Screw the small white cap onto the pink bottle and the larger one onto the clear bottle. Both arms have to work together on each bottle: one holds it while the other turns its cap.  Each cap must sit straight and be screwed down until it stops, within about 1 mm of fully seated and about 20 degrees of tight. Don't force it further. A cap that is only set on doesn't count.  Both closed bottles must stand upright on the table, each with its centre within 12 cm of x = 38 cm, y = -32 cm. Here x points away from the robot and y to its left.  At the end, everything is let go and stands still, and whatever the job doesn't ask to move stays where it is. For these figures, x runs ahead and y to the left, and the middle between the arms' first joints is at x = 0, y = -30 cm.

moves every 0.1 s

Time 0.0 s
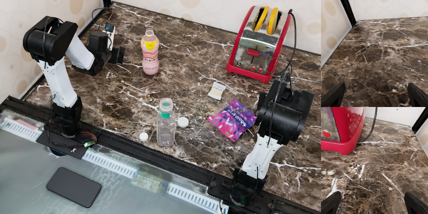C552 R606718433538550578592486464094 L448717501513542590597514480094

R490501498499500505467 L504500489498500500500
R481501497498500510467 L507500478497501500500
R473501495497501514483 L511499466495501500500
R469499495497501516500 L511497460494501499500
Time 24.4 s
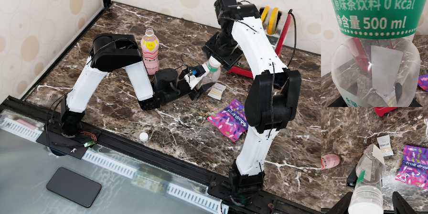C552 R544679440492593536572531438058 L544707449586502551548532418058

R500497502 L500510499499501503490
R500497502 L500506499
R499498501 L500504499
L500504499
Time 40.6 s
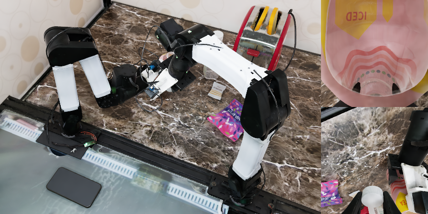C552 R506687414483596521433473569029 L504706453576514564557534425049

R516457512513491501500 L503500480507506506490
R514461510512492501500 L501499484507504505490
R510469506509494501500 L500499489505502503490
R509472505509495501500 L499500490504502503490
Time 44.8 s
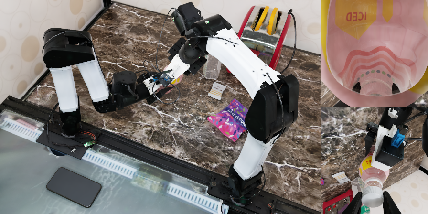C552 R512678424480591537426461555030 L507706443581513557545547424049

R497512505
R497510505
R498508504
R498507503
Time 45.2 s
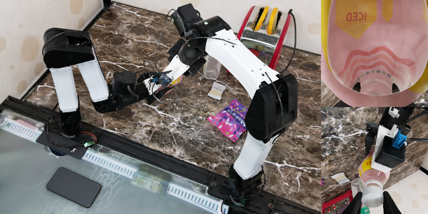C552 R512679424480591537426461555030 L507706443581513557545547424049

R498507503
R498506503
R498506503
R498505503495520510500 L501498500
R498504503490540519500 L502497500
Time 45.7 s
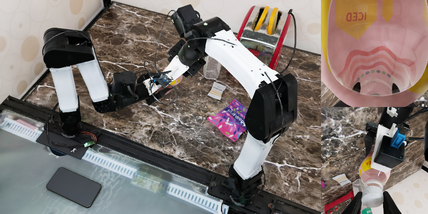C552 R511680425480591536431460561030 L506707443581515557545548424049

R498503503486557528500 L502496500
R498502503483567532500 L503495499
R498501503482571534500 L502495499
R498501502481574535500 L503494499
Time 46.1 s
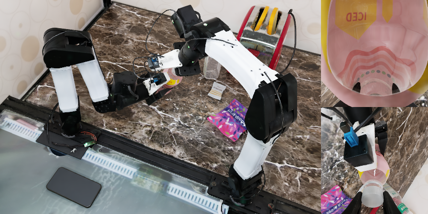C552 R510680425477591536482460590030 L506708443581515557545548424049

R498501502486554526500 L503494499
R498501502492534517500 L502495499
R498500501496518509500 L502496500
R499500501498510505500 L502496500
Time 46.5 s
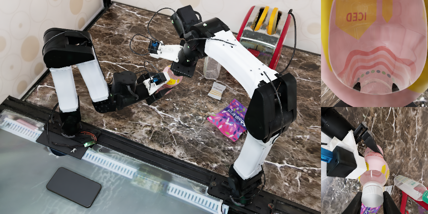C552 R508679427475590537530471591030 L507707443581515557545547424049

R499500501499505503500 L502497500
R499500501500503502500 L502497500
L502497500
L502497500
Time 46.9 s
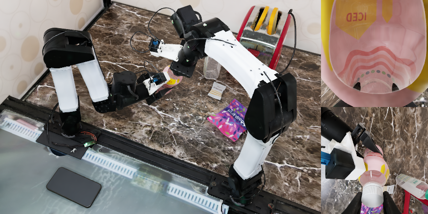C552 R508679427475590537534472590030 L507707443581514557545547424049

L502497500
L502497500
L502497500
L502497499
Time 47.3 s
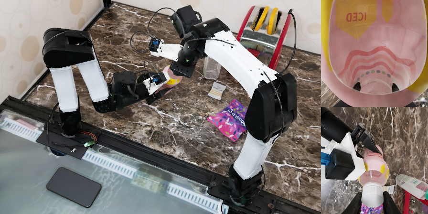C552 R508679428475589537534472590030 L506707443581514557545547424049

L502497499
R500500500495519509500 L502497499
R500500500490538518500 L502497499
R500500500485554526500 L502498499
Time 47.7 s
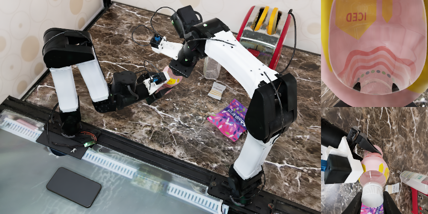C552 R508679428474589538546477586030 L507707443581514557545547424049

R500500500483563530500 L501498499
R500500500482568532500 L501498499
R500500500481570534500 L501498499
R500500499481571534500 L501498499
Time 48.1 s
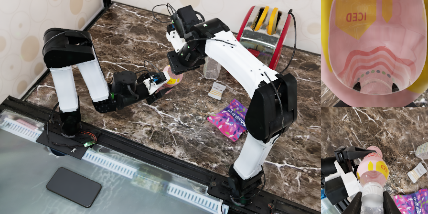C552 R509678430473587541590507543030 L507707443581514557545547424049

R499500499480572534500
R500501500485553525500
R500501500490534516500
R500501500495518508519
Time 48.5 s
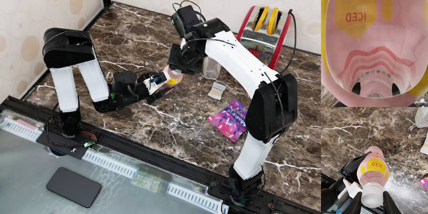C552 R510677432473586543593535487033 L507706443582513556545547424049

R500501500497510505519
R500500500498506502512 L496505502
R500498499498503501500 L489520506498496508490
R500498498 L489521506498496509490
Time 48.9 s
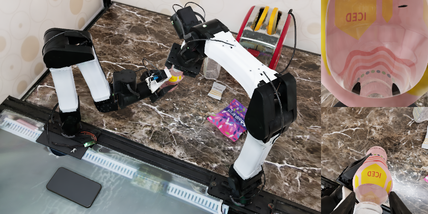C552 R510679432474587543591537480048 L510701441584507554545545423049

R501497498 L490520505498496508490
R501495498 L492518504499497507490
R500495499 L494514504499497506490
R500496499 L496510504499498504490
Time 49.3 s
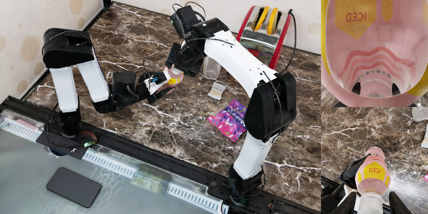C552 R510678432474587542590537479048 L508705442583511555545546423049

L497507503499498503490
L498504502
hold
hold
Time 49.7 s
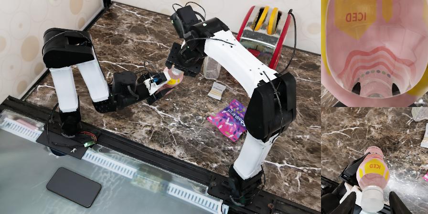C552 R511678432474587542591537479048 L507706442582514556545547424049

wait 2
R502492497
R504485494
R507473488
R509466483
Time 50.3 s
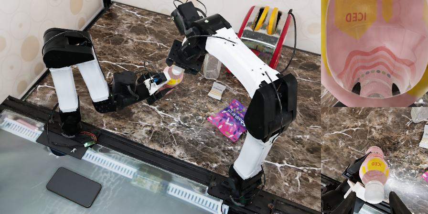C552 R511675431474587542591537480048 L507706442582514556545547424049

R513470476 L510500504495502497490
R517478471 L520500508490503494490
R522488464 L533500514484504490490
R524493461 L542499515480507488490
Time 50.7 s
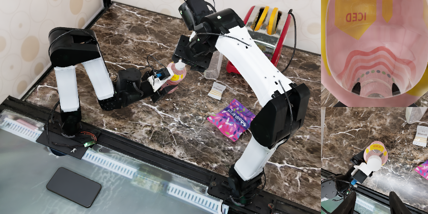C552 R516665423473586544590539480048 L512707447582514555547538420049

R525499458 L545500514477509487490
R524501461 L542502511477510488490
R517503471 L532503505481509491490
R514504476 L526507502484508494490
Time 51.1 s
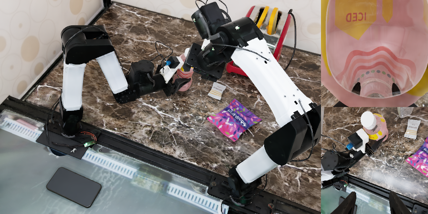C552 R522662413472585544590539481048 L523707452586514549546518413049

R512506480 L522509502486507495490
R511506480 L521509503488506495490
R510505482 L518508504490506495490
R508504486 L514504502492505496490
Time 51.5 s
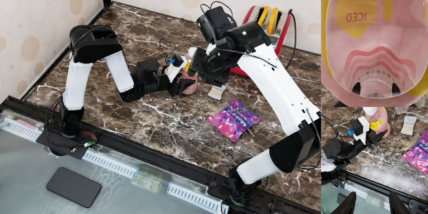C552 R524662408472586544590539481048 L528712453589517543543505410049

R507505489 L511501501495504496490
R507506490 L510500500497503496490
R507506489 L508502500498502497490
R508505488 L508502501499502496490
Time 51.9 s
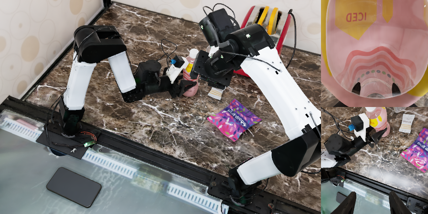C552 R526662405473586543590538481048 L529714453589519541542501409049

R508504488 L508500501500502496490
R506505491 L507500501500502497490
R504506494 L505500501500502498540
R503507496 L504500501499502499540
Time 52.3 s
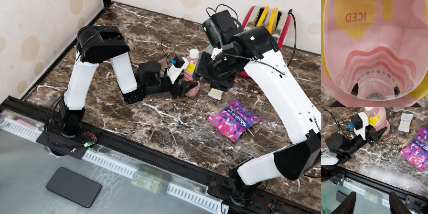C552 R527661404472586543590539481048 L530714453590517541541500409071

R503507497 L504500501499501499538
R503506497 L504499501500501498507
R502504498 L504499501
R502501499 L504499500
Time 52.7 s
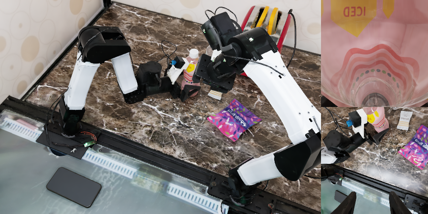C552 R527663403473587542591537480048 L530715453590517540541500409093

L503497500
L502496500
L501498501
hold
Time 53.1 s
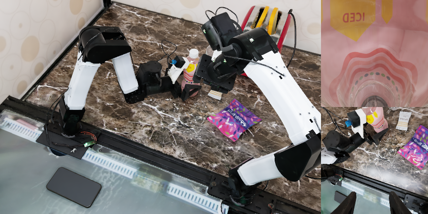C552 R528663403474587543591537480048 L531714453591515540540499408093

hold
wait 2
L492499497499500502500
L485498494499500503500
L472496488498500505500
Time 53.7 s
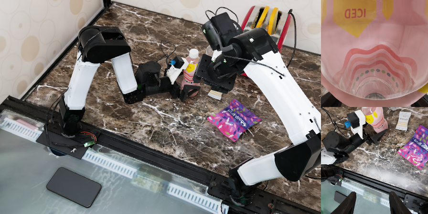C552 R528663403474587543591537480048 L529715452590517539540499408093

L465493485497500506500
L473492488498500505500
L476489489498500506500
L474489489497500508500
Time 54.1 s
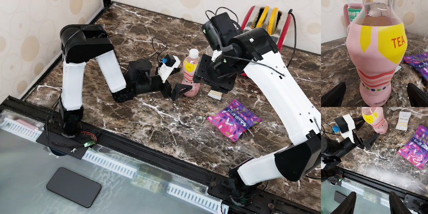C552 R528663403474587543591537480048 L521709449590519539540499408093

L474484489497500508500
L478481490497500507500
L485496493497500508500
L489512495496500509500
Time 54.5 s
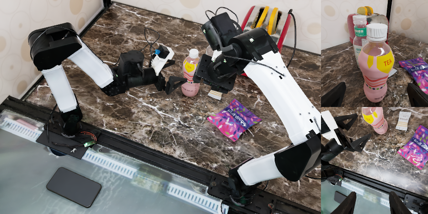C552 R528663403474587543591537480048 L517699447590518539540499408093

L492520496496500509500
L494517497497500507500
L494512497498500505500
L495509497499500504500
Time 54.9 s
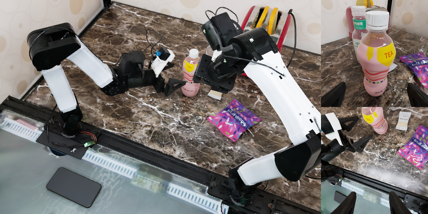C552 R528663403474587543591537480048 L516702447589524539540499408093

L495507497499500503500
L497503498
L498499499
L500496499
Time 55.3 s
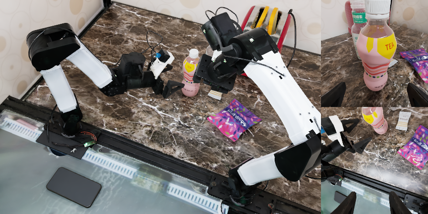C552 R528663403474587543591537480048 L514704446588527539540499408093

L500497499
hold
hold
hold
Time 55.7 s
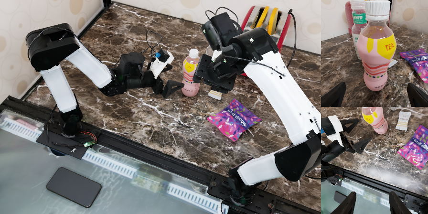C552 R528663403474587543591537480048 L514704446588527539540499408093

L501498501
hold
hold
hold
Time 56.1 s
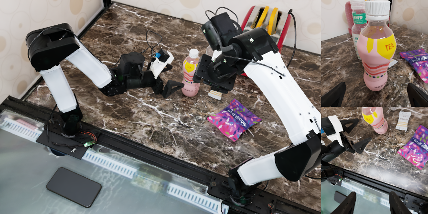C552 R528663403474587543591537480048 L514704446588527539540499408093

hold
hold
hold
hold
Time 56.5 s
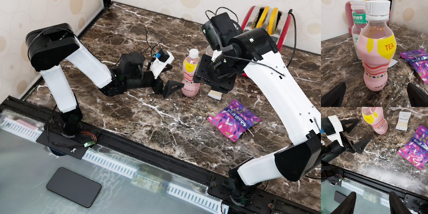C552 R528663403474587543591537480048 L514704446588527539540499408093

done
